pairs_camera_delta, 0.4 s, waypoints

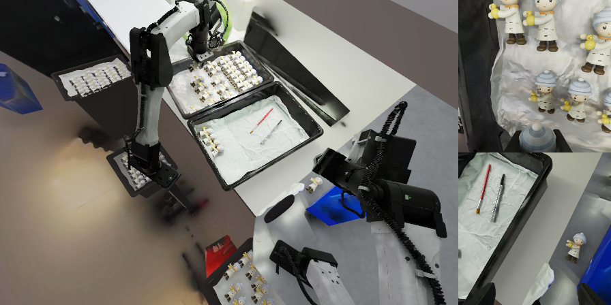R 270 36 536, 2 -17 99, 85 51 7, 70. L -128 -378 839, -16 26 95, 60 79 -12, 25. Camera 721, 0 -45 -90

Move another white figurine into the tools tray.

R: position x=+0 y=+0 z=+0 grip=-1 | L: position x=-18 y=-21 z=+47 rotation rx=-1.2 ry=+0.8 rz=-0.2 grip=-10
